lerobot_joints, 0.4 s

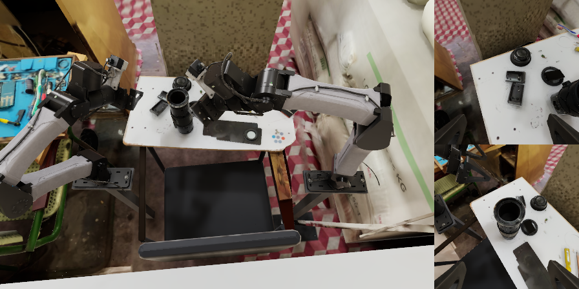R joints 78 97 100 -45 18 16, 144 41 282, 43 62 -65, 81 -58 -1, 90. L joints -27 45 44 -38 0 -1, 243 295 197, 69 -33 -65, -43 -90 0, 91. Camera -289 -25 908, 43 3 -90, 2 -100 -2
{"right_j1.pos": 78.0, "right_j2.pos": 97.4, "right_j3.pos": 100.3, "right_j4.pos": -45.2, "right_j5.pos": 17.7, "right_j6.pos": 16.3, "right_grip.pos": 98, "left_j1.pos": -27.0, "left_j2.pos": 45.1, "left_j3.pos": 44.2, "left_j4.pos": -38.4, "left_j5.pos": -0.4, "left_j6.pos": -1.0, "left_grip.pos": 99}

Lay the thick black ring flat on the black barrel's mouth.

{"right_j1.pos": 78.2, "right_j2.pos": 97.0, "right_j3.pos": 99.7, "right_j4.pos": -47.3, "right_j5.pos": 18.1, "right_j6.pos": 16.5, "right_grip.pos": 98, "left_j1.pos": -27.0, "left_j2.pos": 45.1, "left_j3.pos": 44.2, "left_j4.pos": -38.4, "left_j5.pos": -0.4, "left_j6.pos": -1.0, "left_grip.pos": 100}
